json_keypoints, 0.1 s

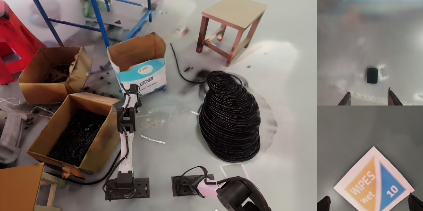R -232 -299 100, -23 2 -97, 13 99 -1, 92. L 595 176 76, 30 11 -95, 33 -94 0, 42. Camera -149 1 1165, 56 -1 -83, -5 -100 -2
{"right": {"points": [-203.8, -302.5, 216.5, -239.0, -354.9, 100.1, -224.2, -244.1, 99.4]}, "left": {"points": [558.4, 163.2, 190.0, 605.3, 146.6, 76.4, 584.6, 205.5, 76.4]}}

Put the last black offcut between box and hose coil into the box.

{"right": {"points": [-204.6, -300.5, 214.2, -241.1, -349.9, 97.0, -224.6, -239.3, 98.6]}, "left": {"points": [557.2, 163.2, 190.2, 603.9, 146.4, 76.6, 583.1, 205.4, 76.5]}}
